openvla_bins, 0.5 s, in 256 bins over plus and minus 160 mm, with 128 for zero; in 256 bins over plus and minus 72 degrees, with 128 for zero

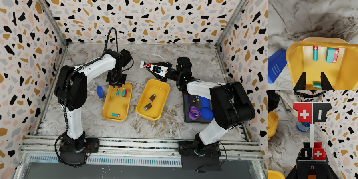R 105 -119 847, -77 -34 54, 30 -94 -17, 44. L -101 -22 886, -8 48 87, 99 14 1, 25. Camera 842, -2 -50 -87

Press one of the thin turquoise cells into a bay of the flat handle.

128 128 128 128 128 128 81 128 128 128 128 128 128 65
